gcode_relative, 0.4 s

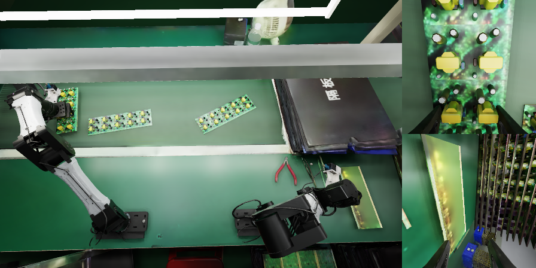R 70 -594 98, 5 -90 -42, -2 -43 90, 48. L 463 586 45, 27 7 -96, 15 -99 -3, 66. Camera 0 -38 859, 40 -1 -92, -2 -100 0

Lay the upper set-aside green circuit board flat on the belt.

T1 G91 G1 X4.7 Y3.1 Z-7.4 A-1.8 B1.6 C-0.3 S48.7
T2 G91 G1 X1.5 Y0.9 Z-8.4 A-0.1 B0.0 C-0.2 S25.2
